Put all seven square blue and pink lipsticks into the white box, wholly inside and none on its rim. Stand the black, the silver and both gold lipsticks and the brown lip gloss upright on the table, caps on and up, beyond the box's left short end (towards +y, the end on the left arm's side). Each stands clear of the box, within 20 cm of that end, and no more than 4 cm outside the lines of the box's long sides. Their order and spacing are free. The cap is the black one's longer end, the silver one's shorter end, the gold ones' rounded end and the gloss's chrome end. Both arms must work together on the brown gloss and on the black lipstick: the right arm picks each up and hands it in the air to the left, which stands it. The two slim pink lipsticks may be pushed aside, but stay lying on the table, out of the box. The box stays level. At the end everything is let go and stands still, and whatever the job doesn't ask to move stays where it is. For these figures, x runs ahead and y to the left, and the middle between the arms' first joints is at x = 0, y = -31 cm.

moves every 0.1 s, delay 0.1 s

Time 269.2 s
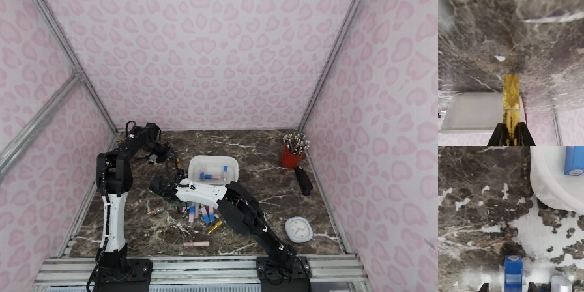C551 R460713345497594534600503502036 L447710396561579500500499600017

R505518503 L500509497
R504517503 L500509497
R505517503 L500507497
R505518502 L500504499
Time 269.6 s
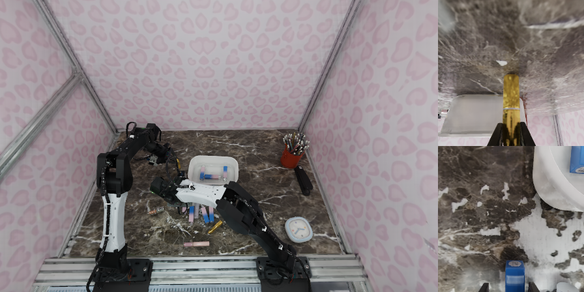C551 R460715345496594534600503502036 L447711396561579500500500600017

R506517502 L500504499
R506514502 L500504499
R506511502 L500503499
R505510502 L499503499
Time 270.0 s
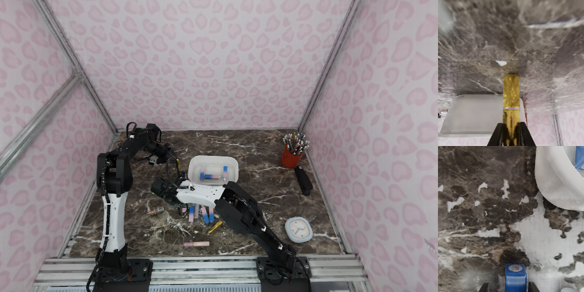C551 R460717345496594534600503502036 L448711396561579500500500600017

R506510501498498498500 L499503499
R505508501 L499503499
R503505500 L499503499
R500503498 L499503499
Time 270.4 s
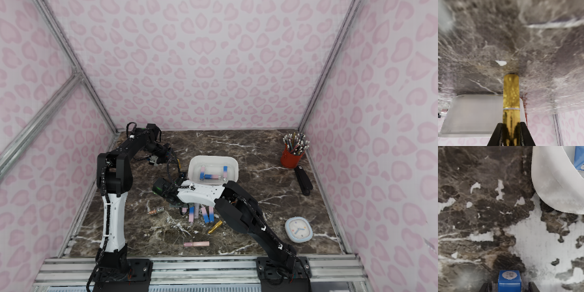C551 R462719346498594534600501503036 L448711396562579500500500600017

R499501497 L499503499
R499501497 L499503499
R499500498 L499502499
L500502499
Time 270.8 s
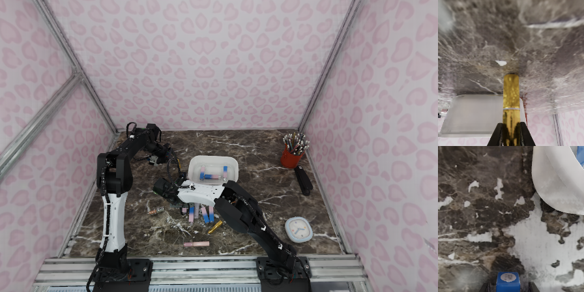C551 R462720346498594533600501504036 L448711396562579500500500600017

L500502499
L500502499
L499502499
L500502499
R500499500500501500463 L500502499499500500530
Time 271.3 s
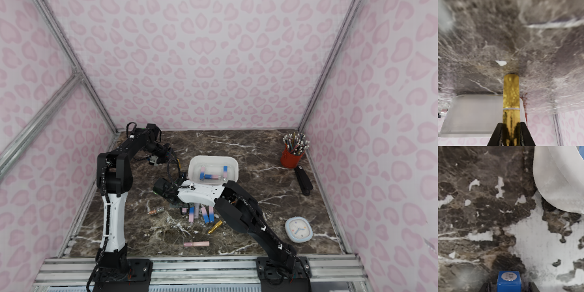C551 R462720346497594533600502504036 L448711396562579500500500600017

R500499500500501500463 L500502499500500500530
R500499500500501500482 L500501499500500500524
R500499500500501500482 L502491503
R500499500500500500482 L502485507504500498500
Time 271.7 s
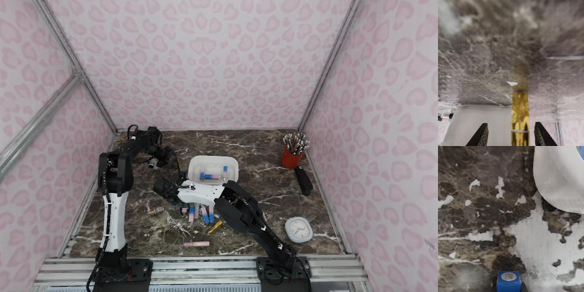C551 R462720346497594533600502504019 L447716394559580496500504600045

L502485507504500497500
L502485506504500498500
R500489500 L499480503503500498500
R500479500 L495473502502500498500
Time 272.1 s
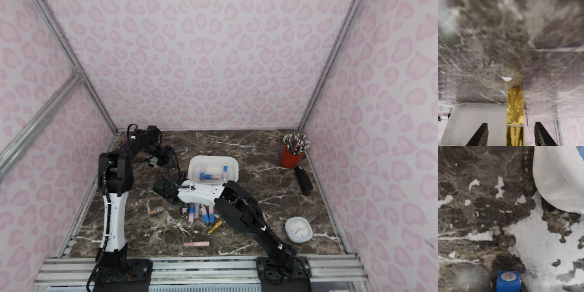C551 R462720346498594533600501504019 L447714395560580498501502600045

R499461503500496501490 L489460501503500498500
R499447505501492502490 L484451500503501499500
R504437511501484502490 L482448494505505501500
R510430518502478502490 L483446490508509502500
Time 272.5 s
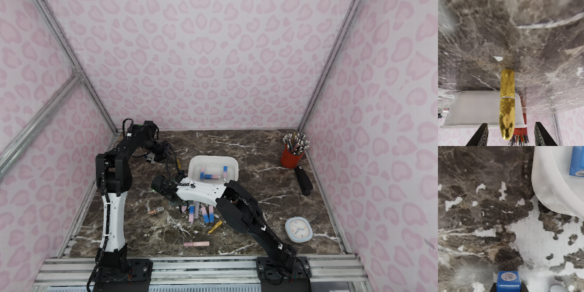C551 R462714346498595531600500507019 L444706397560580501501498600045

R516434527502475503490 L491458478509512504500
R518442531503474503490 L498467470510513505500
R515457526502477502490 L501477471510511506500
R514467526502476502490 L506485471512512506500
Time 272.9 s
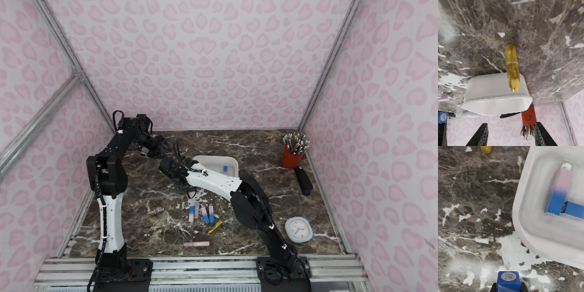C551 R468700355492595530597500525019 L441693393559581502511490599045

R514470528502474503490 L511492473514513506500
R510471523503477504490 L511497479513511506500
R511470528504476505490 L513497480515512506500
R510469532505473506490 L513498480518513506500
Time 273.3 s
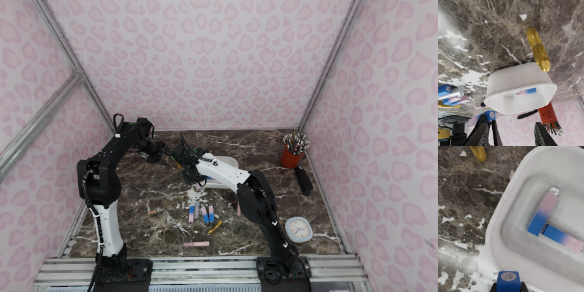C551 R476699364489596524589500545019 L445691382555583503525481595045

R505470526505477506490 L510498484515510505500
R506475528505476506490 L512498483516511506500
R508484528504473505490 L514499483518512506500
R509494529503470504490 L517504475519514507500
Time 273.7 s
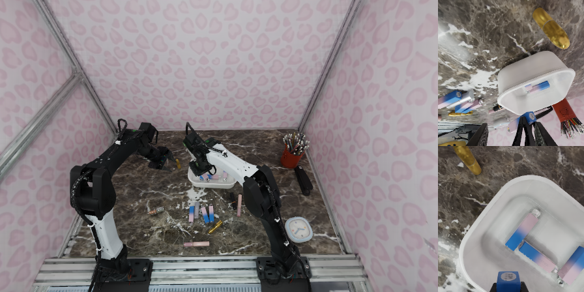C551 R481695373482596523581501559019 L450692375553585505535473589045

R510504530503468503490 L520503472521515507500
R509517526502467502490 L520502476523515507500
R505523520501466502490 L519503478523515507500
R498522515502466503490 L519504481523515507500
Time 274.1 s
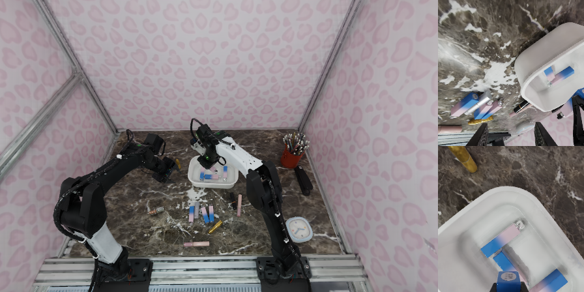C551 R487698381477596517563502577019 L457694361549587509552463577045

R494519514503466505490 L519505481523515506500
R492517510504467506490 L519506481523514506500
R491517509504467506490 L519505482523514506500
R491516507504468506490 L518504484523514506500
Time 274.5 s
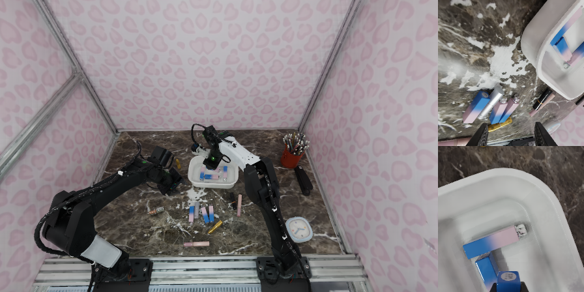C551 R490708384473596507539504592019 L464697350546587515566455560045

R491516506503468505490 L518503486523514506500
R492514503503474505490 L517504487523513505500
R493513501502479505490 L517504487523513505500
R494511499501486505490 L517503488523513505500
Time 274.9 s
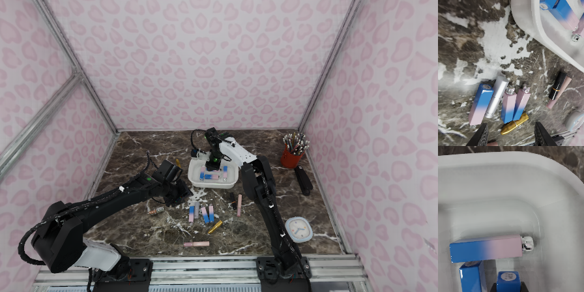C551 R490715386470596500512503599019 L472700339545587522579450536045

R493511500501491504490 L517502489524513505500
R494508500501495504490 L517501490524513504500
R494506499500496504490 L516501491524513504500
R495503498500497504490 L516500493524513504500
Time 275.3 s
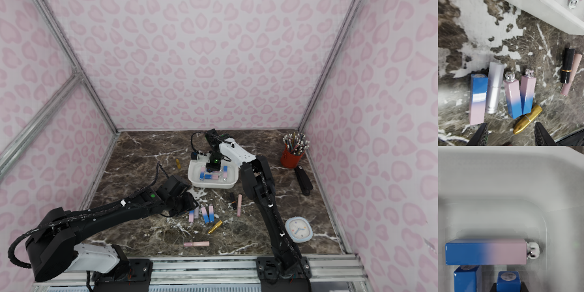C551 R490718386470595500507502600019 L477703331544585528586451515045

R494501499500497504490 L516499493524513504500
R495501499500497504490 L515498493523513503500
R495500499499498504490 L515498494523513503500
R496500499499498503490 L514497495523513502500
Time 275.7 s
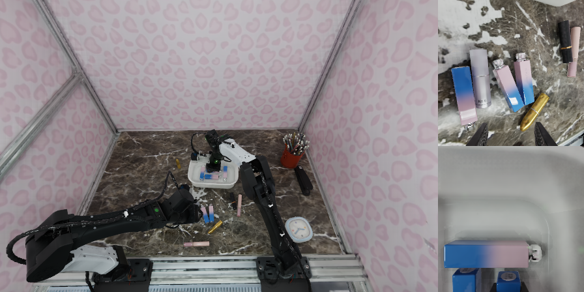C551 R489718386468595500505502600019 L482706323545582534589456489045

R497500499 L515497495524513502500
L514497496524513502500
L514496496523513502500
L514495498523513502500
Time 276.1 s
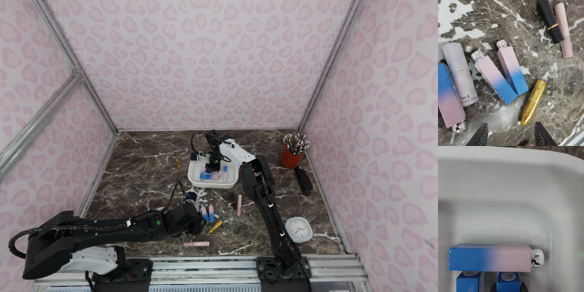C551 R488718386466594498504503600019 L486707318548579539587463468045

L513496497523513502500
L512498497523513503500
R501498501 L511500498522513503500
R500498501 L511499499522513503500
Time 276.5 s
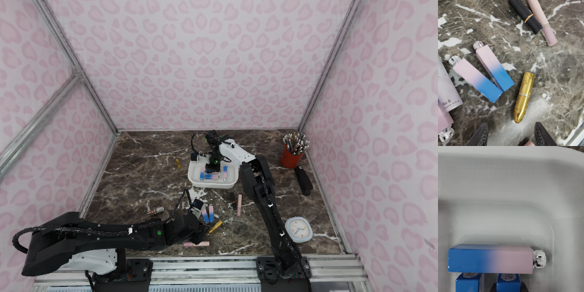C551 R488719386467594498504504600019 L489708313552573544581474448045

R500498501 L510497500521512503500
R500498501 L509495502517509501500
R500498501 L508495503516508500500
R500498501 L507496502516508500500
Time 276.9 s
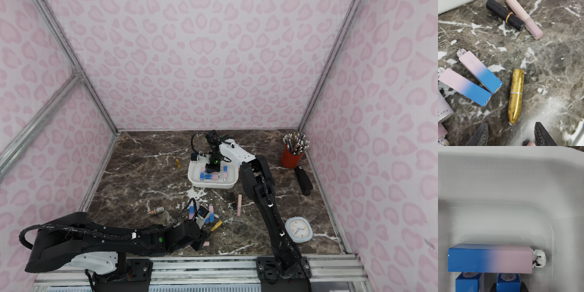C551 R488719386467594498504504600019 L492709311555568548573487433045

L506497501514507501500
L506496500513507500500
L507495501513506500500
L505496501510504499500
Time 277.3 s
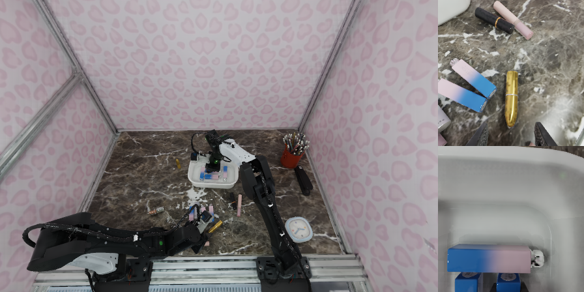C551 R488718386466594498504503600019 L493710309558566548567495426045

L503497503508502499500
L502496505506500498500
L501496505505499497500
L501497504504498497500
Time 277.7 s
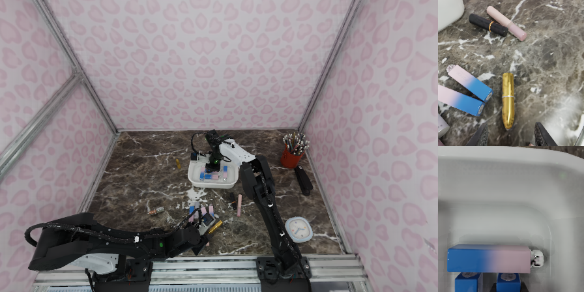C551 R488718386466594498504503600019 L494710308559564549564500423045

L500497504503498497500
L501497503503498498500
L501497503
L501498502
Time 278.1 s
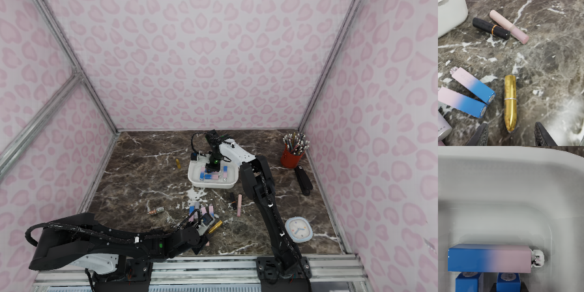C551 R488718386466594498504503600019 L494709309559562551565501424045

hold
hold
hold
hold
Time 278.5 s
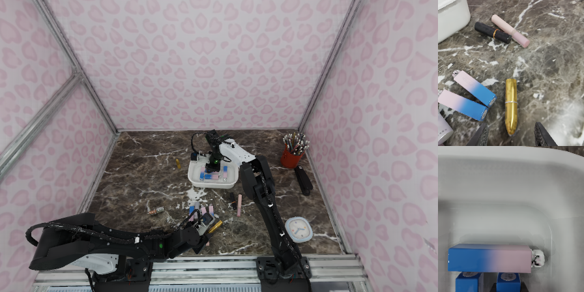C551 R488718386466594498504503600019 L495709310560561552565501424045

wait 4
L505503504499500500482
L511505509499500500482
L516506512499501500489
L520500513500501497500
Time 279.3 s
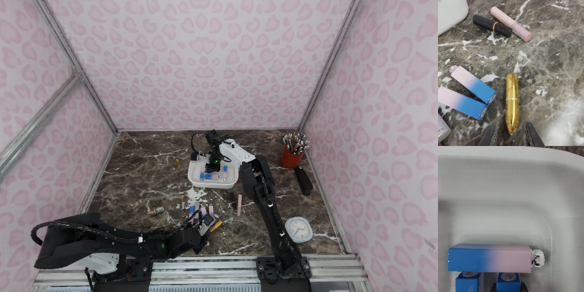C551 R488718386466594498504503600019 L494712310557564552565503424028

L522493512500501495500
L519493508500502494500
L516495506500502494500
L513497505500501495500
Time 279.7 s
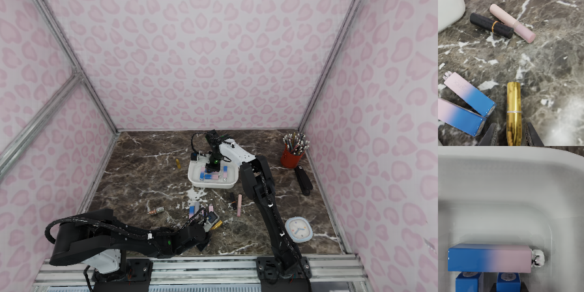C551 R488718386467594498504503600019 L498715313557564552565503424028

L512497504500501496500
L510498503500501496500
L509499503500501496500
L509498503500501496500
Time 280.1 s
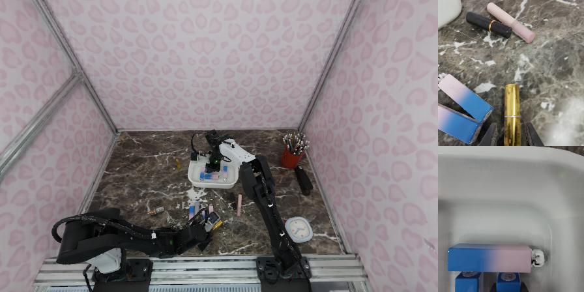C551 R488718386467594498504503600019 L499717314558563552565503424028

L507497503500500496500
L506495502500500496500
L505495502500500497500
L504496502
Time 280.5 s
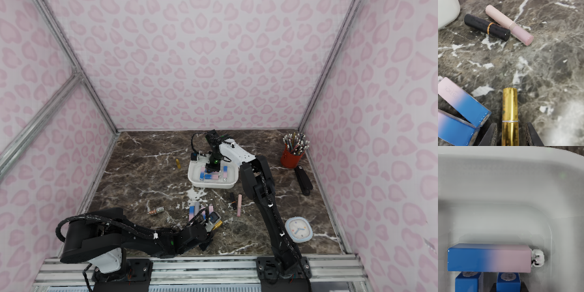C551 R488718386467594498504503600019 L500717314559562552565502424028

L503497502
L503497502
L503498501
L503498500
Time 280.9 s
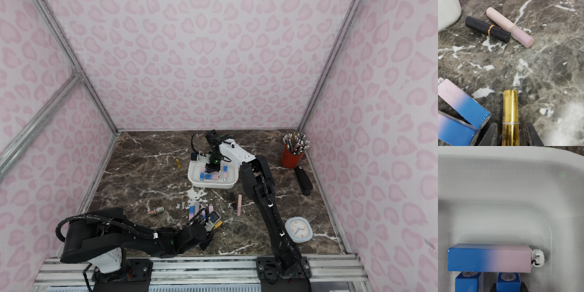C551 R488718386467594498504503600019 L500716314559562552565502424028

L503498500
L502498500
L502498500
L502498500
L502499500
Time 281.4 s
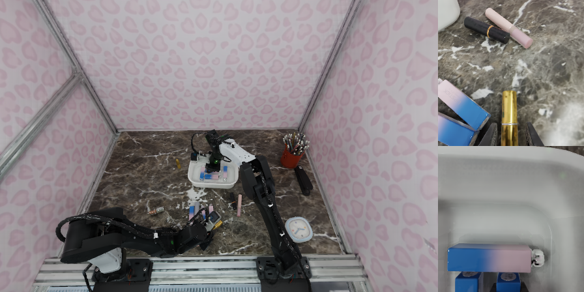C551 R488718386467594498504503600019 L500716314560562552565501424028

L501499500
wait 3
L499505501
L499508501
L499510502
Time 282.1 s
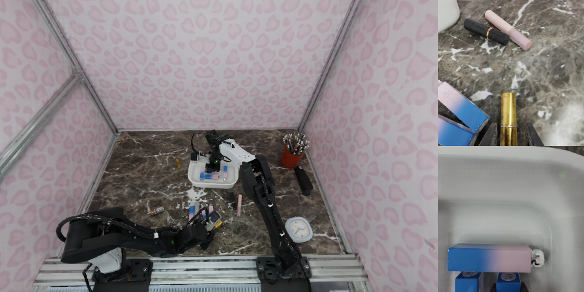C551 R488718386467594498504503600019 L501717314560562552565501424028

L499509502
L498508502
L498509501
L497509500
